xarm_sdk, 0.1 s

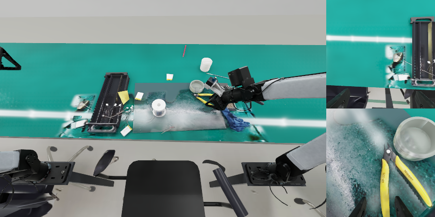R 329 -256 38, 35 49 -80, 80 -60 -2, 44. L 274 493 310, 45 -1 -89, -1 -100 0, 95. Camera -67 -29 597, 53 1 -85, 1 -100 -1
right.set_servo_cartesian([328.6, -256.4, 38.5, -178.3, -36.6, 51.8])
right.set_gripper_position(391)
left.set_servo_cartesian([273.6, 492.6, 309.8, 179.8, -26.9, -0.5])
left.set_gripper_position(850)

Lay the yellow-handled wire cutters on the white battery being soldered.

right.set_servo_cartesian([339.8, -252.0, 30.1, -179.7, -37.6, 50.8])
right.set_gripper_position(387)
